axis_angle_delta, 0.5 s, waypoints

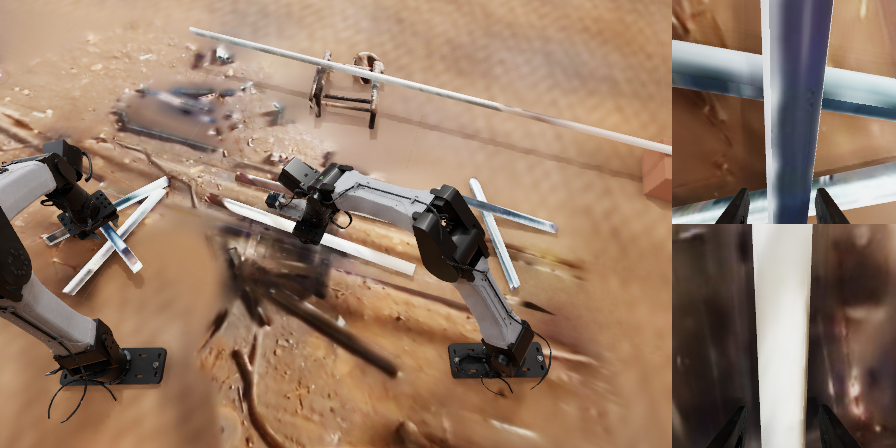R 302 4 20, 7 22 -97, 93 -37 -1, 49. L 303 481 37, 3 4 -100, 68 -73 -1, 44. Camera -125 -35 864, 47 -3 -88, -2 -100 2

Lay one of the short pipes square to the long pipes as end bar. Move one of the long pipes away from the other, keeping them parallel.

right position: 0.0 0.3 -0.4; rotation: 0.48 -0.59 -0.65 1.2; gripper: 4.8
left position: 0.6 0.1 -0.1; rotation: 0.25 -0.85 -0.46 2.2; gripper: 4.3
